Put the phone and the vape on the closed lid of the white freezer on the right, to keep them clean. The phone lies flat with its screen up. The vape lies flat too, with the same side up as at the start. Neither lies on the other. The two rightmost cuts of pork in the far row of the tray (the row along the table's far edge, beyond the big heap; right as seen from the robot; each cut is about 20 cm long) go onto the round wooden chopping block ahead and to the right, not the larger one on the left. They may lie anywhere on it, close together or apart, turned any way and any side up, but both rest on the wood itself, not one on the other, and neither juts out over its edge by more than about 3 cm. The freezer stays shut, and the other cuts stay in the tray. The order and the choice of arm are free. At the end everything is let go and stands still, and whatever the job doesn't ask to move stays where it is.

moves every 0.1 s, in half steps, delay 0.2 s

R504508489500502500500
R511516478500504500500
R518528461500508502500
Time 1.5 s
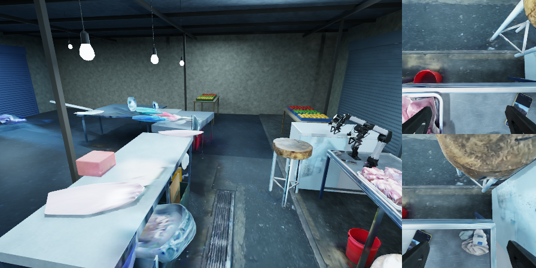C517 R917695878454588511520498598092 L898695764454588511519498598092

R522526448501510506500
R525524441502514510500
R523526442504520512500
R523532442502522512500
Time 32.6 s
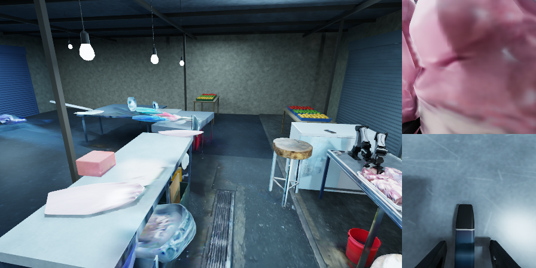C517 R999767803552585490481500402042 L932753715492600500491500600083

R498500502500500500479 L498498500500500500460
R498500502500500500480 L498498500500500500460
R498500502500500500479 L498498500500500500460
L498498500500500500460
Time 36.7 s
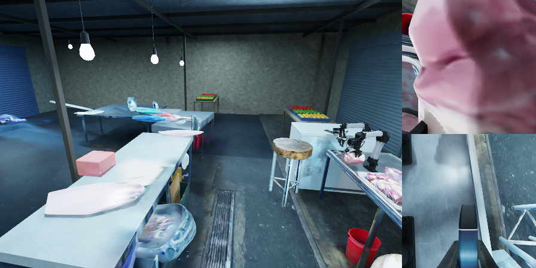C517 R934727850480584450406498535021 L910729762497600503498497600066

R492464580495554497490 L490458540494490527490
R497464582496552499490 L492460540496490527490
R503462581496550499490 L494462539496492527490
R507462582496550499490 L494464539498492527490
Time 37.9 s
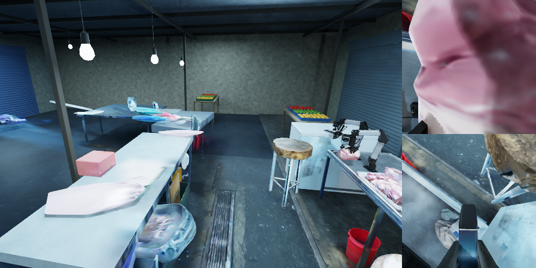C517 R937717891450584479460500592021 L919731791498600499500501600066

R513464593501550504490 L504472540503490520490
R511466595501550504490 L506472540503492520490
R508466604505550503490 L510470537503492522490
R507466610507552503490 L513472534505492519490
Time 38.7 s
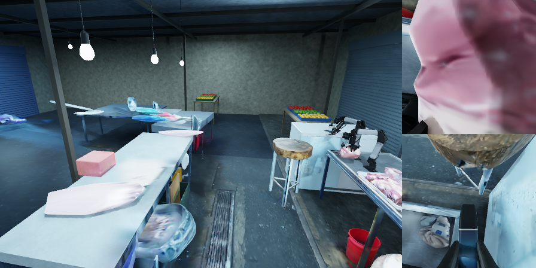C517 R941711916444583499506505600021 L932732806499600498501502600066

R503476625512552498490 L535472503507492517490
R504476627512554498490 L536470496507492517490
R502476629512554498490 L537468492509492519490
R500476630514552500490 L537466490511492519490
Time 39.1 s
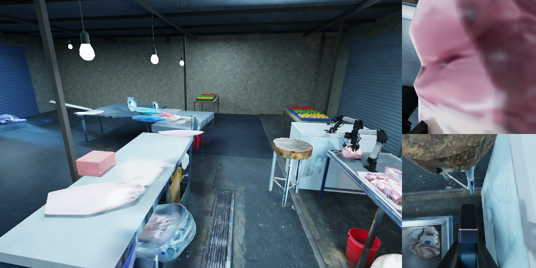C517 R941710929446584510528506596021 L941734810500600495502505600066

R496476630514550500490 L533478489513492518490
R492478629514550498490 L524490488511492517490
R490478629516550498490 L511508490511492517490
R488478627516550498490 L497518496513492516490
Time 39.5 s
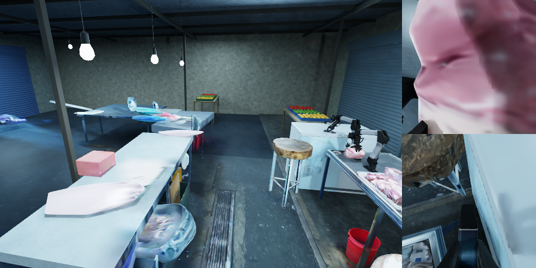C517 R941710944451585521549507587021 L951735810499600495502505600066

R483480624516548498490 L484524502517492518490
R481480622516546499490 L477524508519494517490
R489482595516536499490 L473502510519496517490
R494496580514532498490 L474498514519498517490
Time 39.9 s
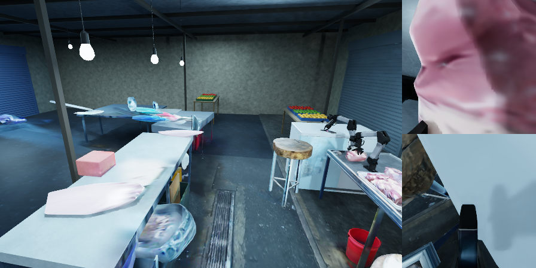C517 R939710960458585531566505575021 L955744808500600491500509600066

R495506570514528498490 L474498514519500517490
R491508574516524498490 L474504512517500518490
R490500564516518498490 L475492508515500516490
R491498556518514497490 L475490508513498516490
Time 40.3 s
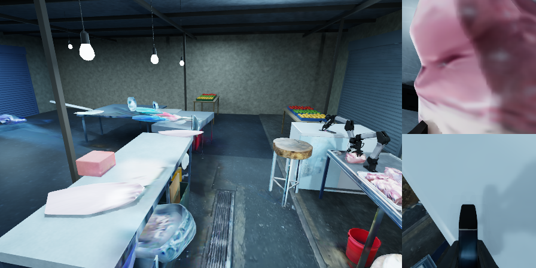C517 R938714967464587534575505566021 L955750808499600494499506600066

R493494548518512499490 L473494508512498514490
R493494544520510499490 L473498508512498514490
R494502539516508498490 L473500508510500515490
R494502537516508498490 L473504508510500515490
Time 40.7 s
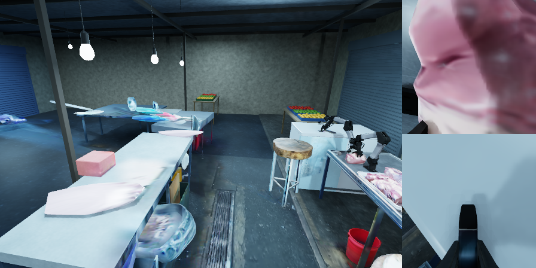C517 R938717970466587535578505563021 L956751808498600495499505600066

R494498537516508498490 L473506508508500513490
R493504535516508498490 L473508506508500513490
R497508531514506496490 L471508507508498515490
R498508525510506496490 L469504507508498515490
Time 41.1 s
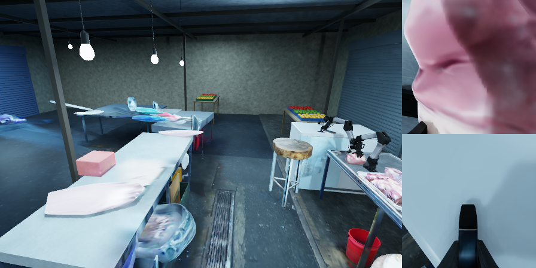C517 R937719972466586537578504562021 L956753808498600496499504600066

R501506518507506495490 L469502507508498515490
R502506514505506493490 L467502507506498515490
R502506514505506493490 L467500507506498515490
R502506514505506493490 L467500507506498515490
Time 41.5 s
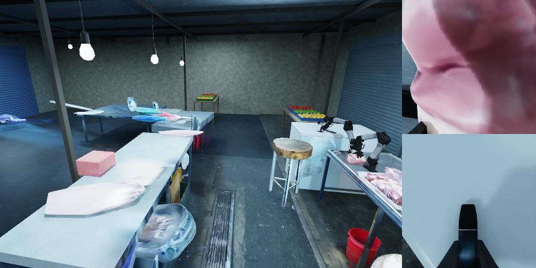C517 R936720974465585540578503562021 L957753808499600496499504600066

R502506514505506493490 L467500507506498515490
R502506512503506495490 L467500507506498515490
R502506510504504497490 L467500507506498515490
R504506510 L467500507506498515490
R503504506 L467500507506498515490
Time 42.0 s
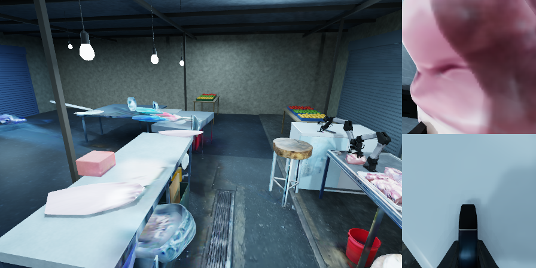C517 R936720974467585541579501561021 L957753808499600496499504600066

R503504506 L467500507507498517490
R503506504 L467500507507498517490
R503504504500502498540 L467500507507498517527
R503504504500502498540 L467500507507498517527
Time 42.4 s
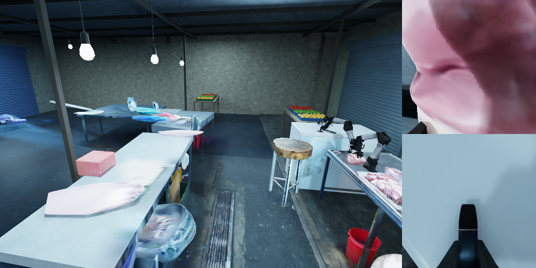C517 R936720975467585542580501560021 L957753808499600496499504600066

R502504502500500500540 L467500507506498515524
R500506498498498500533 L473500498502498512500
R500506498498498500528 L482498499501500508500
R499506496496498501513 L492498499
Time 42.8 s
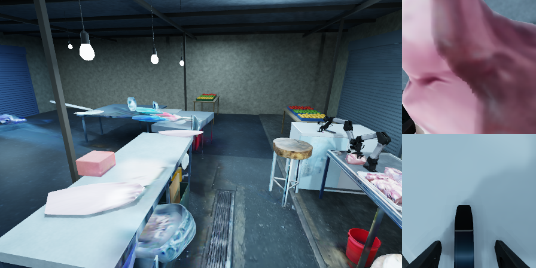C517 R937719976469584544581499559071 L954754809495600499498501600091

R499506494 L498498498
R499506494
R499506494
R499506494
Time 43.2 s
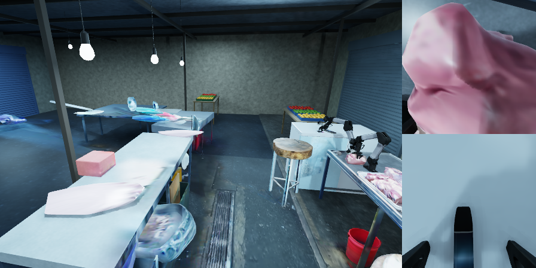C517 R937719976469584544581499559091 L952754809492600499498500600091

R499506494
R502484490
R506462487500498502500
R512436472
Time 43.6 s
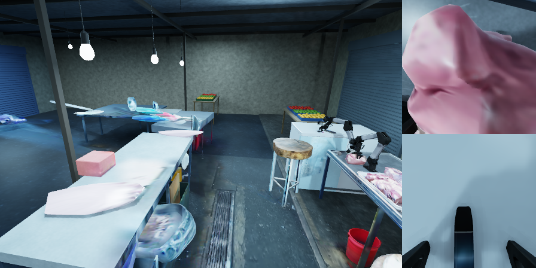C517 R937719976469584544581499559091 L952754810492600500499500600091

R516416459507496505500
R513412466511496506500
R514408445513492508500
R513402429517488507500
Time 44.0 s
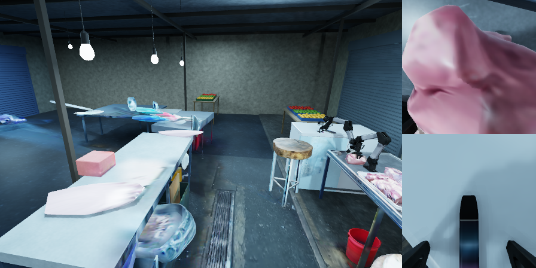C517 R938719972470587538580502560091 L952754810492600500499500600091

R515410413520486509500
R514416409522486509500
R511428413522484509500
R506432424526484510500
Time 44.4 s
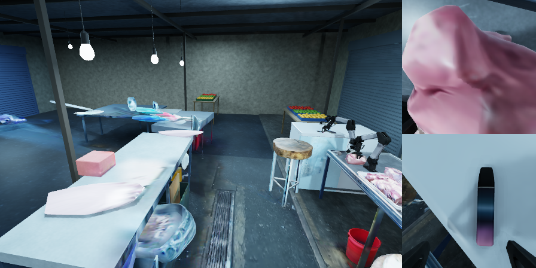C517 R940716959468589534577504563091 L952754810492600500499500600091

R501438431526484510500
R497440430528484512500
R489438431528484512500
R483438430528482514500
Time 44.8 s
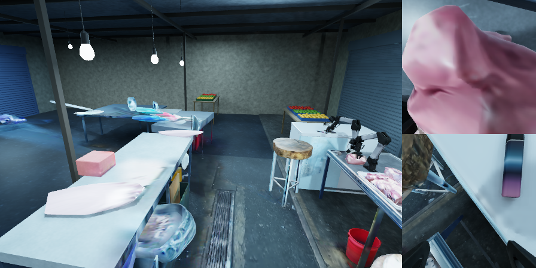C517 R944715944466589530573505568091 L952754810492600500499500600091

R479440428528482514500 L502478500
R479446428527482514500 L502456500
R477448433526484512500 L502426500
R477450441526484512500 L500404498
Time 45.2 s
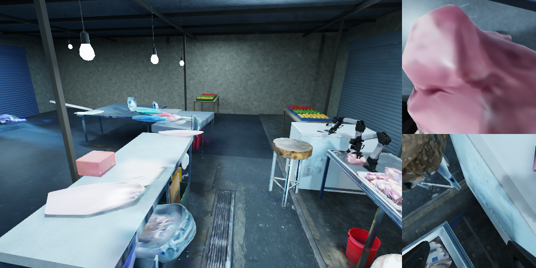C517 R944714929463589528568505573091 L952753810492600500499500600091

R479452455524488512500 L500408498
R481456456522490513500 L494410487
R481458456520492513500 L490416463494502499500
R483460454520492511500 L486416452492502499500
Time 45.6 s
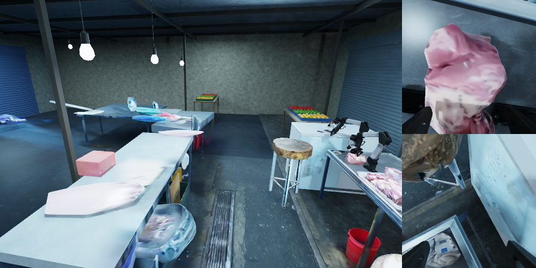C517 R941714918460588527562504578091 L952741812491600503498497600092

R481460444520492511500 L478428439492506499500
R482462434518492511500 L470442426492508499500
R482466424518494511500 L464460413490510498500
R484468422516494512500 L462468413491514497500
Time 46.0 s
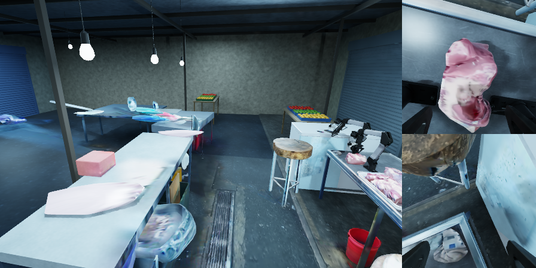C517 R938714908457587525555503583091 L947729807490599504496496600092

R484472424514496510500 L463474417494518499500
R484474426514498510500 L461476421494522499500
R485476428512500510500 L464478423496524499500
R489476427512502510500 L464480425496524499500
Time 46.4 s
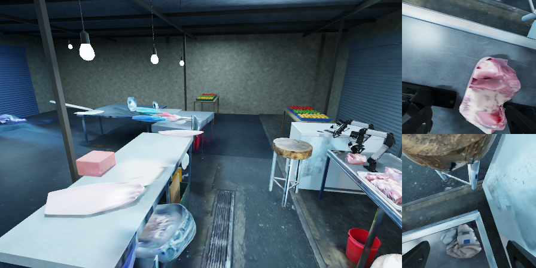C517 R934713893453586522546502589091 L939726794490599502495498600092

R491476431512504512500 L466480426498524498500
R491478433510504513500 L466478428498526500500
R496480434510504513500 L470478428500526500500
R498478436508506515500 L472478427500528500500
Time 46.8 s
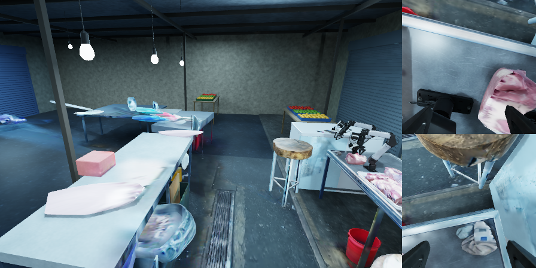C517 R931714878452586518537501593091 L931724780490600500496500600092

R502480435508506515500 L474482427500528500500
R506480436507506517500 L475484429500528500500
R511480440507508517500 L477488429502528498500
R515482441505508519500 L477490429502528498500
